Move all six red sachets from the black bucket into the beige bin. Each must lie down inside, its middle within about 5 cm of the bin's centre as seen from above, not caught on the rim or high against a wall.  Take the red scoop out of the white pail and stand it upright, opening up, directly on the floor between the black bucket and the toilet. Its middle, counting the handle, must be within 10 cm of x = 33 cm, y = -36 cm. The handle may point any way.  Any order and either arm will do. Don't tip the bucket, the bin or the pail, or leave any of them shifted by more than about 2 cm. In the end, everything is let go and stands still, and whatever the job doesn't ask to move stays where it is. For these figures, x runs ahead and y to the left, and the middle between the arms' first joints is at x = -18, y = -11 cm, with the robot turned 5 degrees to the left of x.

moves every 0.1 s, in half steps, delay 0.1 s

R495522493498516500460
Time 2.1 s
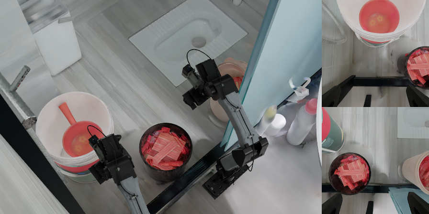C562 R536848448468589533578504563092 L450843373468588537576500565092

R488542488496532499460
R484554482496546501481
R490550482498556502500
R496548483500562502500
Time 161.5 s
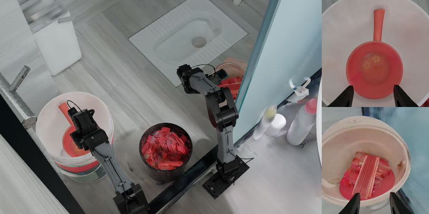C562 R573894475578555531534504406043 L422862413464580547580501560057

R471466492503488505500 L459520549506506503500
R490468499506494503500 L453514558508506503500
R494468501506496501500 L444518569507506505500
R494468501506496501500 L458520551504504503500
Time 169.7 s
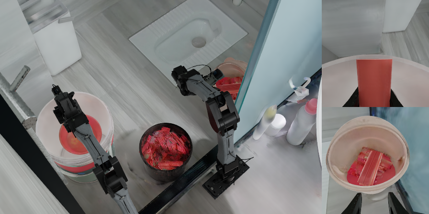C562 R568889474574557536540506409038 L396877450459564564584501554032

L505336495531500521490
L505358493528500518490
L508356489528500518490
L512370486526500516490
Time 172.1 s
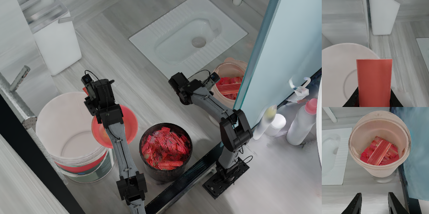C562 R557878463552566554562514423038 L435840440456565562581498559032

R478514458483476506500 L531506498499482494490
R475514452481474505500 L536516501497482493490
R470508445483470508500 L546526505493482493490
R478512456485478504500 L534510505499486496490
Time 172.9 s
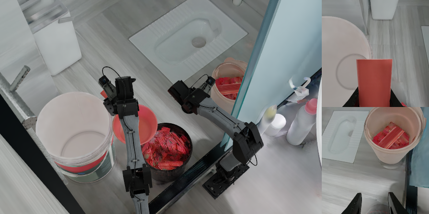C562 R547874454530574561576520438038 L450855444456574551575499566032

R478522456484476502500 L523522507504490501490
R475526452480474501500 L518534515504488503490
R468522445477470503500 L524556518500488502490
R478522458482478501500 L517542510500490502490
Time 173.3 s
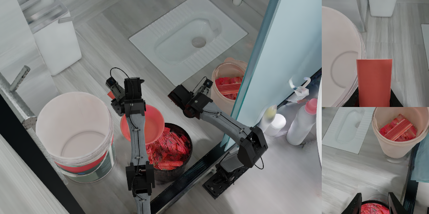C562 R543872448519577561582522447038 L456861447455574550574499568032

R474520458481476503500 L520548513498490502490
R470520453481474503500 L520550517498488502490
R463518446481470505500 L523560524498488502490
R474518458483476504500 L518542517500490502490
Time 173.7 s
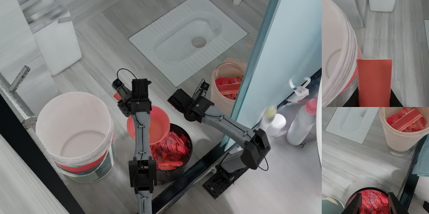C562 R538872443509581558587523455038 L461872450454576547572501569032

R469520451481472505500 L516530516504490503490
R458522437479464507500 L514522518506490503490
R467522447481470503500 L506516511504490503490
R470524445479470503500 L501508506502492502490
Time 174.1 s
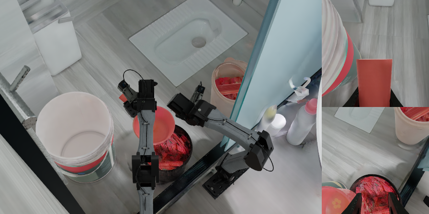C562 R532871437496583555590526466038 L466880453453576544571502571032

R469528447480472501500 L493486503506494503490
R466526445481470503500 L490470503510494503490
R478526456484478502500 L490470503508494503490
R483526461484480500500 L492470501508494503490
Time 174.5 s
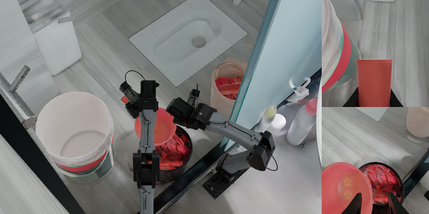C562 R527871431485586549593529476038 L466884454453577543570503572032

R485528465486480498500 L492472501508496503490
R483528465486480498500 L494478501506498503490
R486528468488482498500 L496480501
R486528470488484498500 L498480502
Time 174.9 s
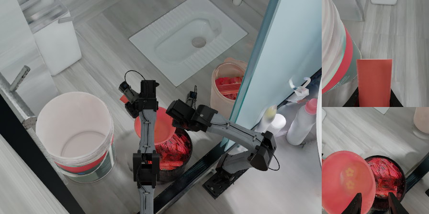C562 R524872427480587545593531482038 L466883454451576543568503573032

R488528472488484498500 L500482502
R488528472488484498500 L500482502
R488526472488484496500 L500484500
R491526477490488497500 L500484500
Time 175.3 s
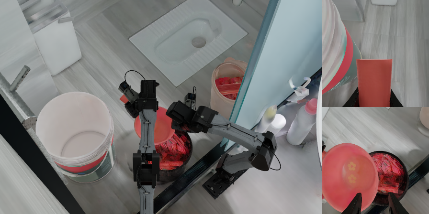C562 R522872425476587542593533486038 L465882454451576543568503573032

R494526483491490495500 L502486500
R498526486493492495500 L500488500
R498526488493494495500 L500492500
R498526488493494495500
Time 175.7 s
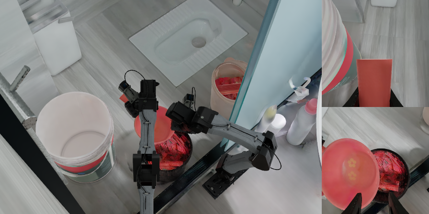C562 R522872424474588541594533488038 L465881454451575544568502573032

R498526488493494495500
R499520490495494495500
R499514494497496495500
R499508496
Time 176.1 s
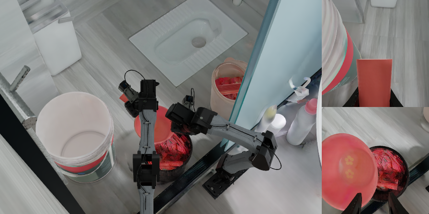C562 R522874423475589538594532489038 L465880454451575544568502573032

R500506500
R500504500
hold
hold
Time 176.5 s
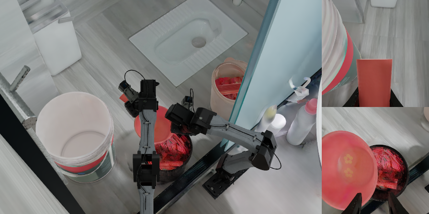C562 R521875422475589537595531490038 L465880454451575544568502573032

hold
hold
R496518512502498502500
R493534521501494506500
R495544523499492504500
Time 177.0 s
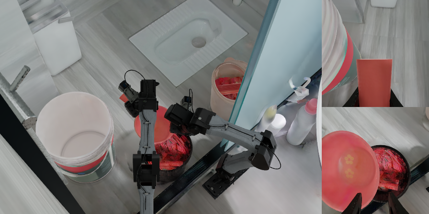C562 R520877423474589538594532491038 L465880454451575544568502573032

R499538520500494502500
R498528516499494504500
R501516510
R501512510
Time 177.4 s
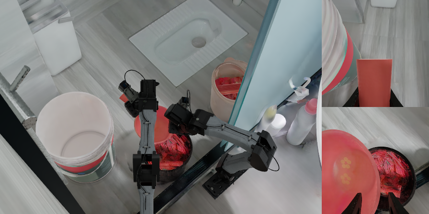C562 R519884426471589536594533494038 L465880454451575544568502573032

R499510510
R500514512
R500516512
R500516512
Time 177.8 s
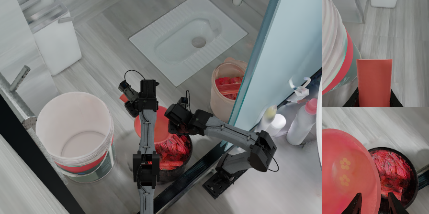C562 R518886427470588536594534495038 L465880454451575544568502573032

R498516512
R500512512
R503508508
R505502507
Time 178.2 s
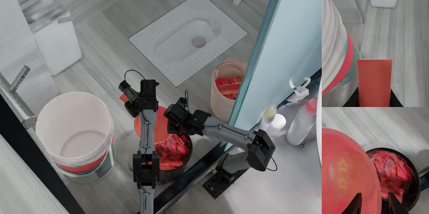C562 R517888428470588536594534495038 L465880454451575544568502573032

R503500507
R503500507
R503500507
R503500507
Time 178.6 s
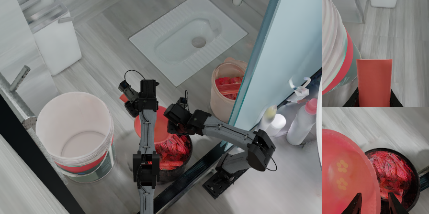C562 R517888428470588536594534495038 L465880454451575544568502573032

hold
hold
hold
hold
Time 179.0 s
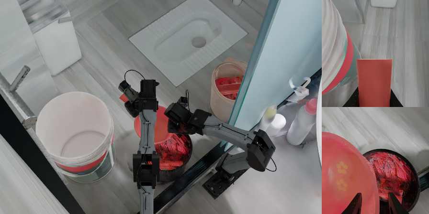C562 R517888429470588536594534494038 L465880454451575544568502573032

R500500500500500500462
R500500500500500500462
R500500500500500500488
R501502496
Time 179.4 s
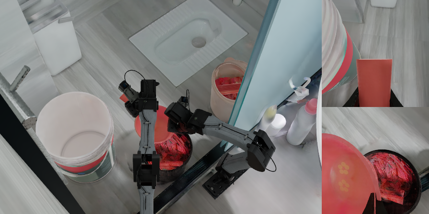C562 R517888429470588536593535492004 L466880454451575544568501573032

R501502496
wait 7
L500500500498502500532
L500500500498502500531
L500500500500500500524
R493492503501504506497 L502504498
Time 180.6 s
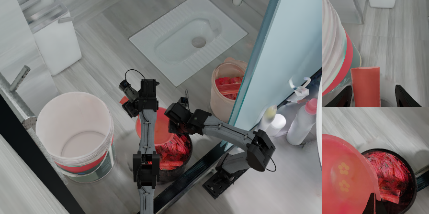C562 R519889429472589535595531496003 L466880454451575545570503572061

R493490503501506506497 L500506498501494496500
R493490503501506506497 L500506498501494496500
R493490503501506506497 L505478493503496496500
R495490505501506506497 L512452488
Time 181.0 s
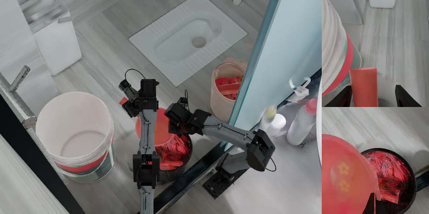C562 R519889428472589535595531496003 L466879454451575545570503572062

R495490503501506506497 L512432475
R497492504 L513420467506498499500
R501498533501506504497 L511436453
R505502561501508506497 L506442446
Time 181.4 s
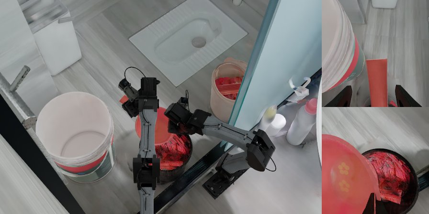C562 R518889429471589536594534494003 L467870449451576544569503572062

R511510580497510504497 L501456437
R510514558 L501482452
R504508559495498503497 L500494456
R498500570499498508497 L499500449492498501500
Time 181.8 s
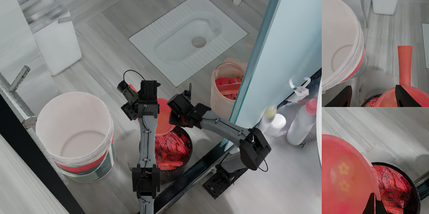C562 R520892439473588538593535485003 L467858441452574547569499572062

R500502585499502510497 L499492439492498501500
R499502561497498506497 L499490449
R500508559497498506497 L499486447
R498512568499498508497 L498490443494498501500
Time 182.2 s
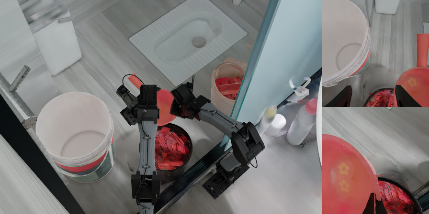C562 R521894450472588539591538480003 L467854433452574547569499572062

R500518583499502510497 L497492435492498501500
R501514561497500506497 L499496451494498501500
R500522555497496504497 L498506471
R499530561500494502497 L500522488492498501500
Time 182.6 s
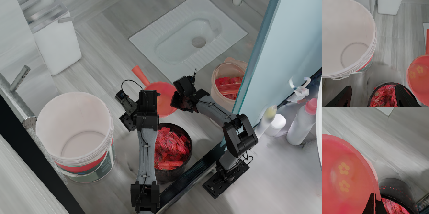C562 R522898461472588539589539476003 L467848425452573548569498572062

R504544569498494500497 L499532494490498501500
R505536551498492498497 L499534494490498501500
R503538547498492498497 L499532494490498501500
R503542551500492500497 L499532494490498501500
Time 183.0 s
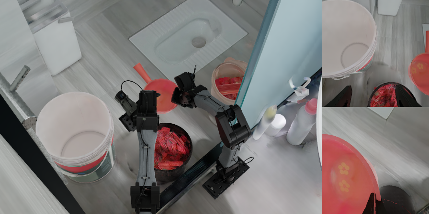C562 R523906469474589538589537474004 L467848424452573548569498572062

R506556559500494498497 L501522496494498501500
R508546542498494498497 L500518498
R509550536498492498497 L500510500
R509554538500492500497 L500504502
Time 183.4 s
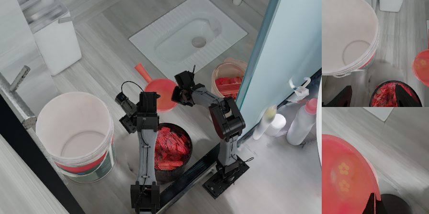C562 R524915476475589538590536475004 L467851423451575545568501573062

R515572538498494498497
R515560524496494497497
R516564512496490497497 L500504502
R519570507500486500497 L500504502
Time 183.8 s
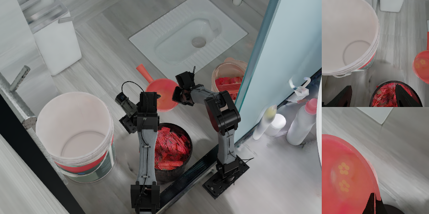C562 R526924482476589539590535475004 L467851423451575545568501573062

R527592498496484497497 L500504502
R527588480489484494497
R526590473489484494497
R524586477494484497497
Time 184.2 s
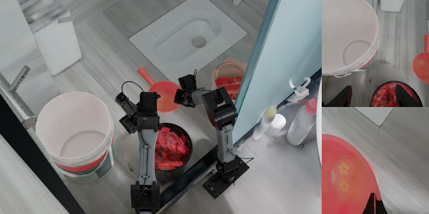C562 R528934484475588540592535480003 L467851423451575545568501573062

R528596476492484497497
R529588468488486496497
R527576469490486497497
R520562477492486499497
